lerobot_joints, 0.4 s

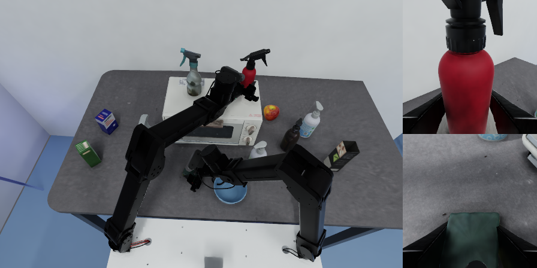R joints 53 112 55 13 -10 -12, 266 95 11, 28 67 -69, 93 -38 0, 52. L joints -39 127 109 8 -1 1, 526 -113 251, 77 -61 -18, -62 -79 0, 48. Camera -125 41 845, 56 1 -83, 3 -100 1
{"right_j1.pos": 53.2, "right_j2.pos": 112.0, "right_j3.pos": 55.1, "right_j4.pos": 12.9, "right_j5.pos": -10.0, "right_j6.pos": -11.6, "right_grip.pos": 57, "left_j1.pos": -38.9, "left_j2.pos": 127.0, "left_j3.pos": 109.4, "left_j4.pos": 7.7, "left_j5.pos": -0.7, "left_j6.pos": 1.2, "left_grip.pos": 52}

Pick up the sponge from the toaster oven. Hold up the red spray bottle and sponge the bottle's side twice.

{"right_j1.pos": 53.2, "right_j2.pos": 109.5, "right_j3.pos": 55.7, "right_j4.pos": 9.8, "right_j5.pos": -9.6, "right_j6.pos": -11.3, "right_grip.pos": 12, "left_j1.pos": -38.7, "left_j2.pos": 126.6, "left_j3.pos": 112.0, "left_j4.pos": 4.6, "left_j5.pos": -0.5, "left_j6.pos": 1.2, "left_grip.pos": 6}
